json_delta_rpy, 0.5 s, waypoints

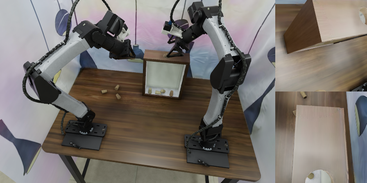R 298 -74 318, 9 66 -74, 99 0 12, 91. L 206 90 324, 45 -52 -72, -22 -85 48, 18. Camera -491 -33 860, 67 9 -73, 14 -99 0

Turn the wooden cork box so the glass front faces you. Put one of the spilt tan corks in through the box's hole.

{"right": {"position": {"x": -34.6, "y": -86.9, "z": 8.9}, "rotation": {"roll": 2.0, "pitch": -0.8, "yaw": -28.5}, "grip": 0.99}, "left": {"position": {"x": 48.0, "y": -92.0, "z": 20.5}, "rotation": {"roll": 18.7, "pitch": -31.1, "yaw": -39.5}, "grip": 0.00}}
